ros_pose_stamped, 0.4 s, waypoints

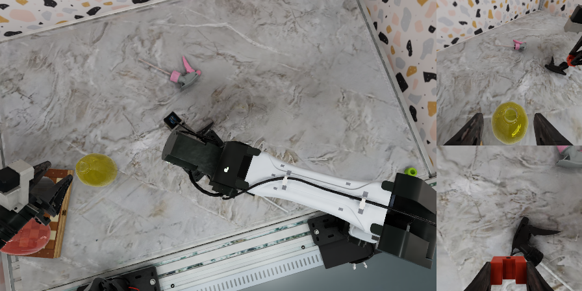R 280 29 98, 41 24 -88, 48 -88 -2, 36. L 291 311 187, 62 -64 -44, -71 -70 1, 53. Camera 155 0 764, 17 -4 -98, -27 -96 0
right_pose: {position: {x: 0.2799, y: 0.0290, z: 0.0977}, orientation: {x: -0.941, y: -0.236, z: -0.233, w: 0.067}}
right_gripper: {position: 0.0362}
left_pose: {position: {x: 0.2908, y: 0.3114, z: 0.1871}, orientation: {x: 0.785, y: -0.325, z: 0.484, w: 0.210}}
left_gripper: {position: 0.0529}

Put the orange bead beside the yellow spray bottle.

right_pose: {position: {x: 0.2928, y: 0.0910, z: 0.0877}, orientation: {x: -0.937, y: -0.242, z: -0.246, w: 0.061}}
right_gripper: {position: 0.0294}
left_pose: {position: {x: 0.2908, y: 0.3114, z: 0.1870}, orientation: {x: 0.785, y: -0.326, z: 0.484, w: 0.209}}
left_gripper: {position: 0.0530}
